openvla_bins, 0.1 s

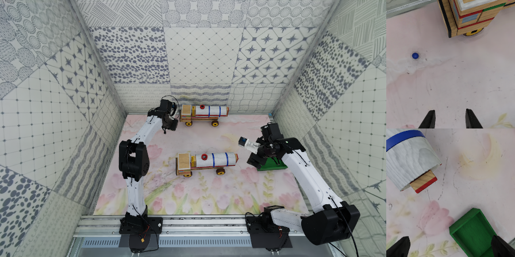R 299 132 791, -17 29 94, 50 -80 33, 87. L -128 -16 974, 15 17 97, 95 24 -19, 33. Camera 894, 0 -63 -78

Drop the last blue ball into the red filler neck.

128 128 128 128 128 128 255 123 125 137 128 127 126 99
